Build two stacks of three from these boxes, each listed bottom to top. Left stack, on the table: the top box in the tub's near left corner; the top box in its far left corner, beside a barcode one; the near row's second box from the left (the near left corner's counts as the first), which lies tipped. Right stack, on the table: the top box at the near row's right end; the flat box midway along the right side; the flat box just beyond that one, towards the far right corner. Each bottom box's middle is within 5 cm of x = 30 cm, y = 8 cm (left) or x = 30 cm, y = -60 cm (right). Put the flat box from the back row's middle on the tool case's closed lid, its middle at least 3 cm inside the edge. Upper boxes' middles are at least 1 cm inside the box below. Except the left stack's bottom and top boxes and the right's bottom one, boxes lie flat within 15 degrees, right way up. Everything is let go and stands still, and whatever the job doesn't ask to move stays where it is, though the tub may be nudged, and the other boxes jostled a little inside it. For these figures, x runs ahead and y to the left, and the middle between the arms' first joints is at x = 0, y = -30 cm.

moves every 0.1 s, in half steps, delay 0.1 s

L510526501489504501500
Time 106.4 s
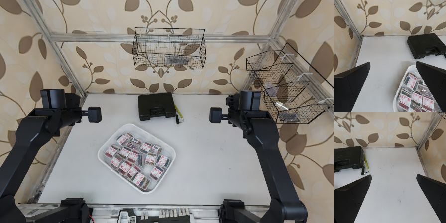C550 R563626361502565576600499499087 L410626361500565576600500500086

L539592494461514508500
L571662474426528519500
L587698441403540530500
L576686411401544537500
L555640405416540535500
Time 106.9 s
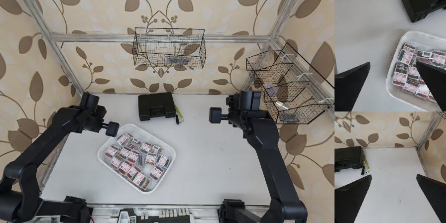C550 R563626361502565576600499499087 L423658353500594533597508476086

L529580431446528525500
L510528472478512511500
L503504497
hold
hold
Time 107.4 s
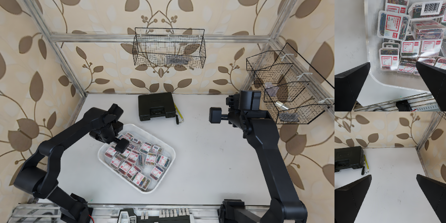C550 R563626361502565576600499499087 L429672341489599502589511457086

hold
L497504505500500500475
L494510509500500500475
L492514508500500500488
L494516507500500500508
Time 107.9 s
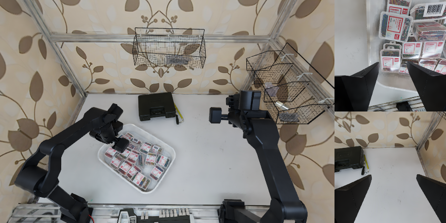C550 R563626361502565576600499499087 L428673343489599502590511457057

L495518505
L497518503
L498518501
L498516501
L498512499
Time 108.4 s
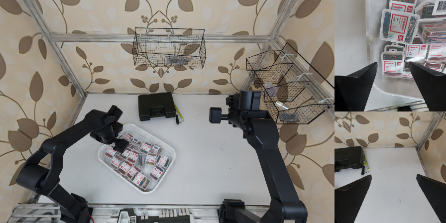C550 R563626361502565576600499499087 L427677343489599502590511458059

L498510499
L500512500
L500512500
L500508500
L500506500
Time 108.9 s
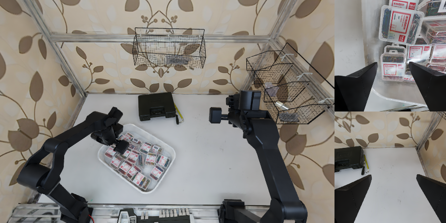C550 R563626361502565576600499499087 L427680344489599502590511458059

L498508499
L498510499
L500510500
L500506500
L500506500
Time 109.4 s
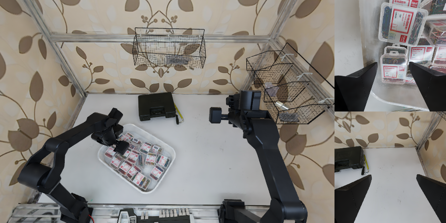C550 R563626361502565576600499499087 L426682344489599502590511458059

L498508499
L498510499
L498510499
L498506499
L500506500
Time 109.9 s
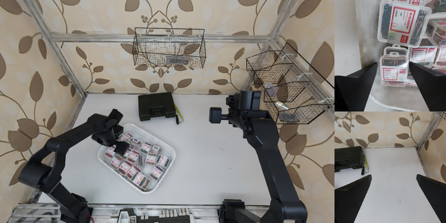C550 R563626362502565576600499499087 L426684344489599502590511457059

L500508500
L498510499
L501506498
hold
hold
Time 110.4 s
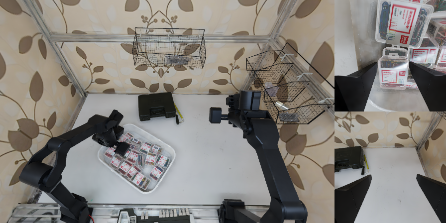C550 R563626362502565576600499499087 L426685344490599502590510457059

hold
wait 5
L498500499500500500481
L500500500500500500481
L499500502500500500491
L500500500500500500493
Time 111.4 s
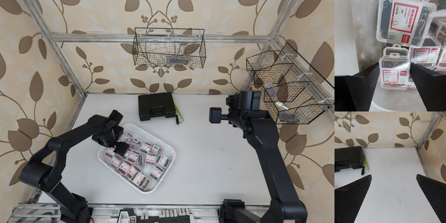C550 R563626362502565576600499499087 L426685344489599502590511458048

L502488501500500500493
L500476500500500500493
L496444501500496500490
L491420502500490500490
L462420504500478500490
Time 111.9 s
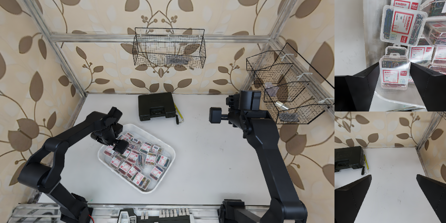C550 R563626362502565576600499499087 L426678344489599502590511459047

L439436504500470500504
L424446506502466499500
L422448506502466499500
L434458505500470500500
L448466502500476500500
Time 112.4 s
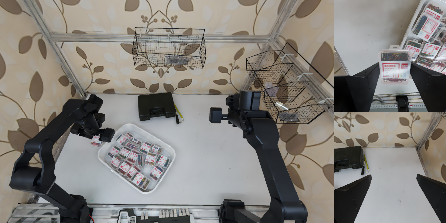C550 R563626362502565576600499499087 L410663346489599499598511483047

L475482501500488500500
L492494500
hold
hold
hold
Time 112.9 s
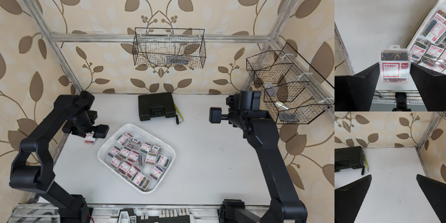C550 R563626362502565576600499499087 L405660346489599498599511491047

hold
L497502503502496499500
L488516505501482498500
L475532508502464499500
L464548509503450497500
L455560506501438496500
L449566503503430495500
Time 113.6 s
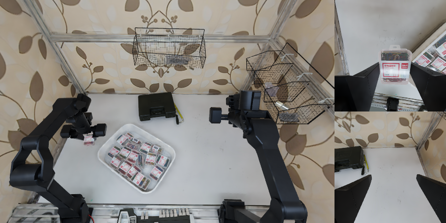C550 R563626362502565576600499499087 L399667347491600497598510518047

L449570499503426497500
L450568495503428497500
L453564491501434496500
L459554489501442496500
L470542490501456498500
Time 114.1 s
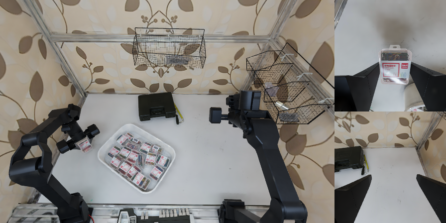C550 R563626362502565576600499499087 L387684346496600494570507571047

L483526493501472498500
L494510498500488500500
hold
hold
hold
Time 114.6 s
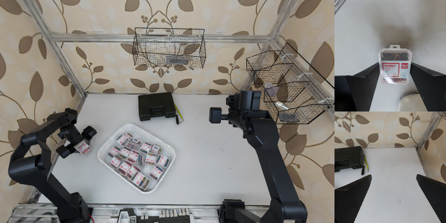C550 R563626362502565576600499499087 L384688345497600494557507582047

hold
L500502500
L498508499
L498510499
L500506500
L502506501
L502510499
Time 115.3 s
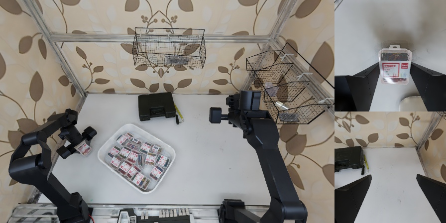C550 R563626362502565576600499499087 L384689345497600493557507582047

L501510498
L500506500
L500506500
L499508502
L500510500
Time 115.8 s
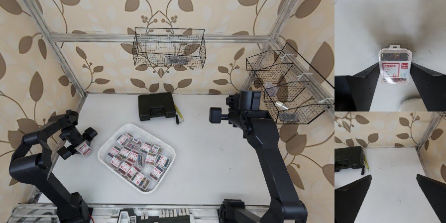C550 R563626362502565576600499499087 L384691345497600493557507582047

L500506500
L500504500
L500508500
L502508501
L500500500
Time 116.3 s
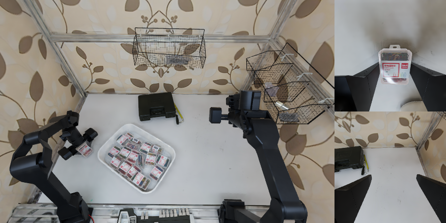C550 R563626362502565576600499499087 L384693345497600494557507582047

hold
hold
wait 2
L500500500500500500518
L500502500500500500518
L498500499500500500512
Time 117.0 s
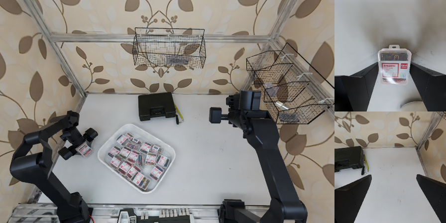C550 R563626362502565576600499499087 L384693345497600494557507582060

hold
hold
hold
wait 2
L500488500
L500476500
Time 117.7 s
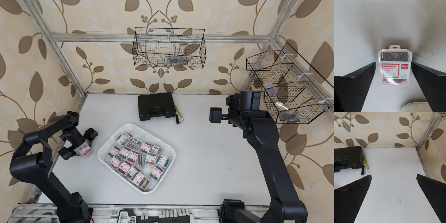C550 R563626362502565576600499499087 L384693345497600494557507582064

L500454500
L500440500
L508434502
L514436504
L529452508502500499500
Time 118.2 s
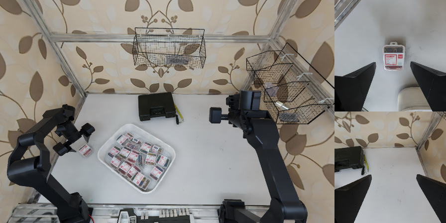C550 R563626362502565576600499499087 L385680345497600493557507582064

L539464509
L527482507
L510492503
hold
hold
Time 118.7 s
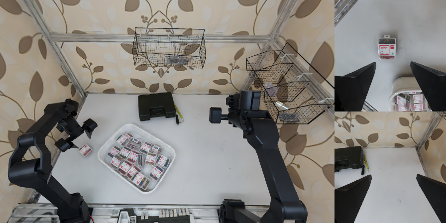C550 R563626362502565576600499499087 L390674347498600494557506582064

hold
L511500507501502498500
L540498521
L581498538503500497500
L616496546
L639496544503500497500
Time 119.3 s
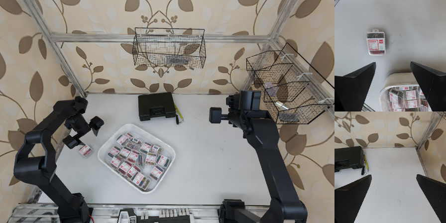C550 R563626362502565576600499499087 L401674352498600495558505581064

L648498534
L642500518501500496500
L618500507
L575500499501500496500
L531500500
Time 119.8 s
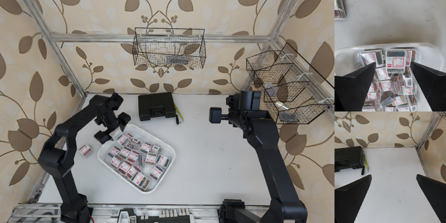C550 R563626362502565576600499499087 L433674357500600496558503581064

L506500502
hold
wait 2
L500504500
L501508498
L501510496
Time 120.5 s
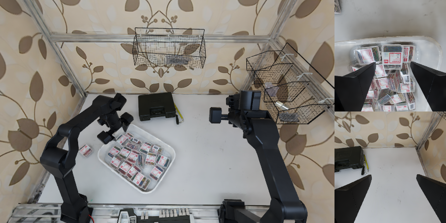C550 R563626362502565576600499499087 L435674357501600497558502581064

L501508498
L501508498
L501508498
L499510496
L501508498
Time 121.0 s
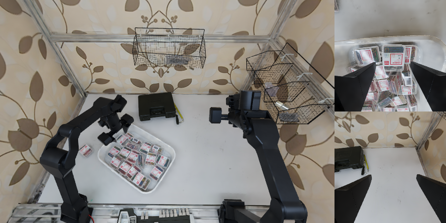C550 R563626362502565576600499499087 L435677357501600497558502581064

L502508501
L501510498
L501510498
L501508498
L500508500
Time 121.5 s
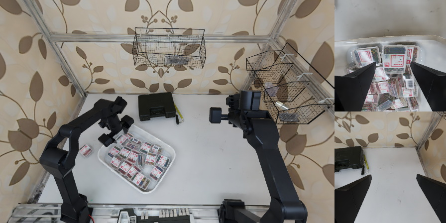C550 R563626362502565576600499499087 L435679357501600497558502581064

L502510501
L502510501
L502508499
L501508498
L501508498
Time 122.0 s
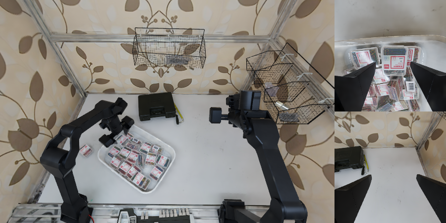C550 R563626362502565576600499499087 L435681357501600497558502581064

L498510499
L498510499
L500508500
L501510498
L500510500
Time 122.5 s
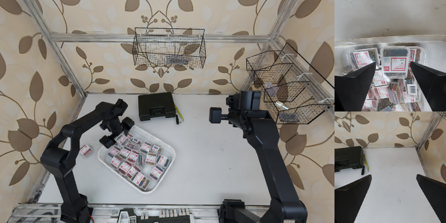C550 R563626362502565576600499499087 L435683356501600497558502581064

L500508500
L500508500
L500508500
L500510500
L501506498
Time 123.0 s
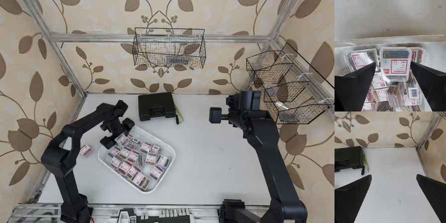C550 R563626362502565576600499499087 L435685356501600497558502581064

hold
hold
hold
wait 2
L500500500500500500475
L502500501500502500475
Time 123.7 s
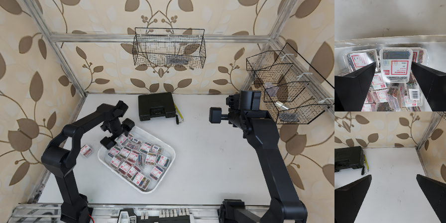C550 R563626362502565576600499499087 L435685356501600497558502581058

L500500500500500500489
L500500500500500500494
L499488502500500500493
L499476502500500500493
L496444501
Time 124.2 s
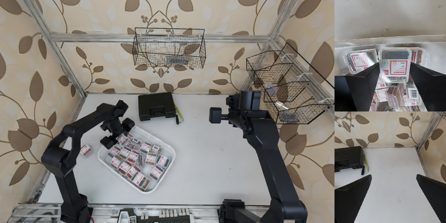C550 R563626362502565576600499499086 L435684357501600497558502581047

L491420495
L466422489
L441438480
L428450476
L428450476498500501490
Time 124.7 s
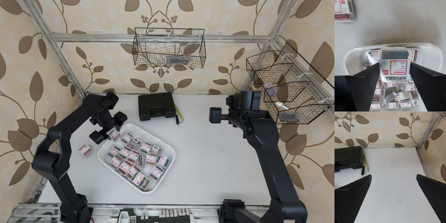C550 R563626362502565576600499499086 L427668354501600497558502582047

L437460481
L450468484499500502504
L473482491
L492492498
hold
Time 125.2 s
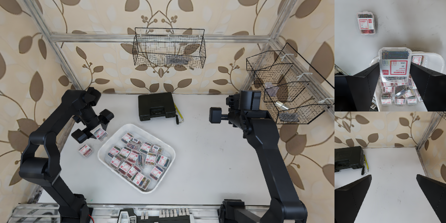C550 R563626362502565576600499499086 L415660351500600496558503582047

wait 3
L487512501
L455536498
L416566490
L393588475498500501500
L392592463
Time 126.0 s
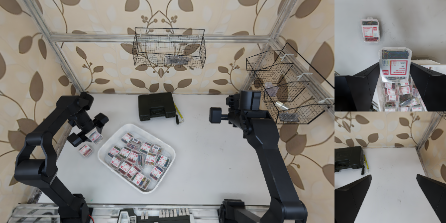C550 R563626362502565576600499499086 L404669349501600496557503582047

L411578455
L445552466
L477520485
L495504497
hold
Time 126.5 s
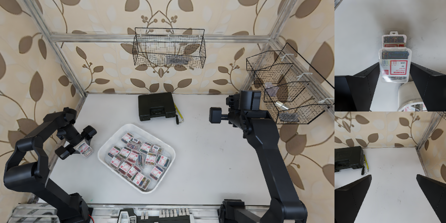C550 R563626362502565576600499499086 L389682342500600495558504582047

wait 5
L498502501
L495502503
L493502504
L495504505
L495506505
L492502506
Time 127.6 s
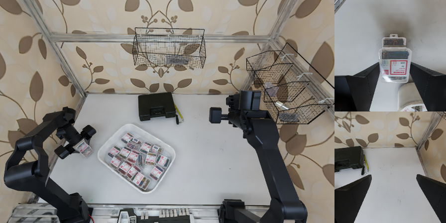C550 R563626362502565576600499499086 L387682343500600496557503582047

L493504504
L493502504
L493504504
L493506504
L495506505
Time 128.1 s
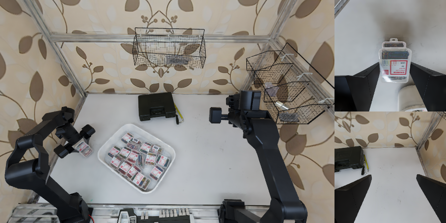C550 R563626362502565576600499499086 L386683344500600496557503582047

L495504503
L498506501498500501500
L498510501
L498512501
L500510500
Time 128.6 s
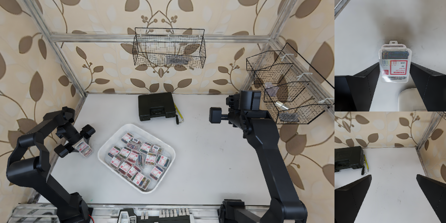C550 R563626362502565576600499499086 L385685345500600495558504582047

L501508498
L501508498
L501510498
L501510498
L500500500
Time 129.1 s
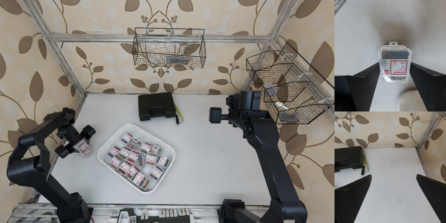C550 R563626362502565576600499499086 L385686345500600495558504582047

L500500500
hold
hold
hold
L500502500502500501518
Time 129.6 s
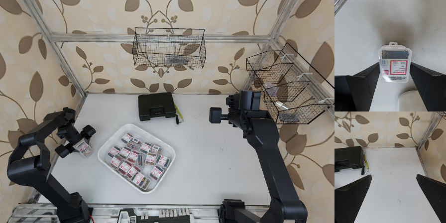C550 R563626362502565576600499499086 L385686345500600495558504582047

L501502498502500501518
L501488498500500500511
L500474500
L506460500504508501500
L512454495506516502500
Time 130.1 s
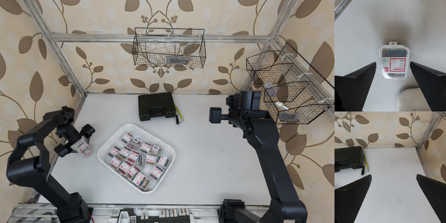C550 R563626362502565576600499499086 L385683345500600495558504581063

L525456490510522501500
L535464485510526501500
L526482488506518500500
L509494496502506501500
hold
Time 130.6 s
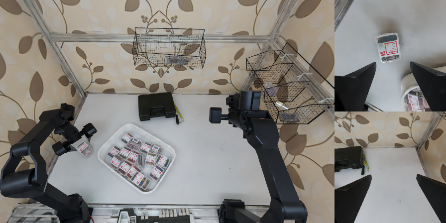C550 R563626362502565576600499499086 L390675343499600501571500571063

hold
hold
hold
L508500500502506501500
L530496496508524500500
L558488493515546500500
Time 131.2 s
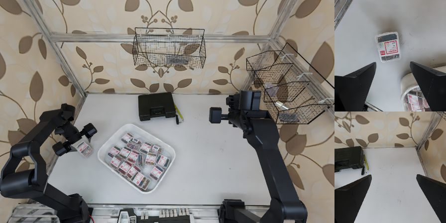C550 R563626362502565576600499499086 L391675342498600502572499569063

L581486485521566499500
L596486474525578500500
L604488466531588502500
L603492457532592503500
L597498449534592505500
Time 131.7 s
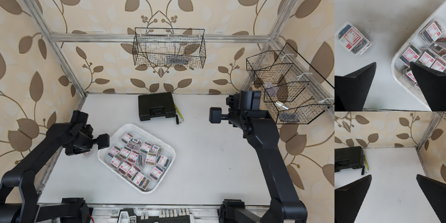C550 R563626362502565576600499499086 L413671336506597522599491512063

L586502451532584504500
L570506455530572504500
L552506462522556502500
L531504477514534502500
L511502491506514502500
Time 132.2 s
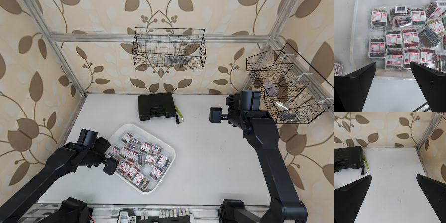C550 R563626362502565576600499499086 L430672326523590536586498449063

hold
hold
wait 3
L501502502
L501506502
L501510504
